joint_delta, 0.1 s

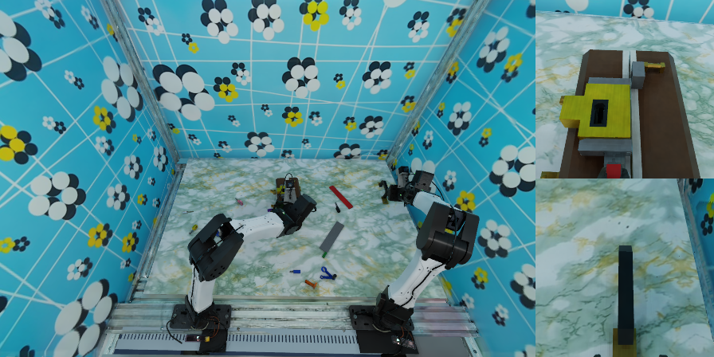R joints -24 112 74 -10 -14 -17, 480 -485 86, 71 -6 -70, -7 -100 2, 32. L joints -52 110 74 -8 -44 -35, 399 -2 135, 86 3 -50, 5 -100 2, 7. Camera -118 69 883, 64 1 -77, 1 -100 -1

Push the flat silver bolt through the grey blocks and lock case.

R500500500500500500501 L494499495492509504493
